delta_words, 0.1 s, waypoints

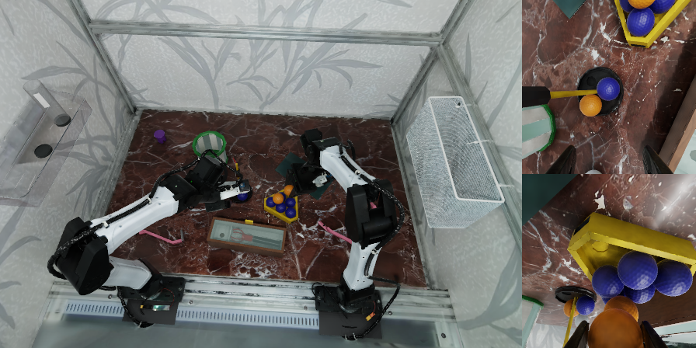R 101 877 462, -45 89 -8, 27 5 -96, 38. L -109 837 425, 37 84 39, 20 34 -92, 54. Camera 972, 0 86 51, 100 0 0

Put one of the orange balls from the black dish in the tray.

R up 16 near 33 tipnear 2 cw 4 tipright 3 close 5 L down 2 near 5 cw 7 tipleft 9 open 1
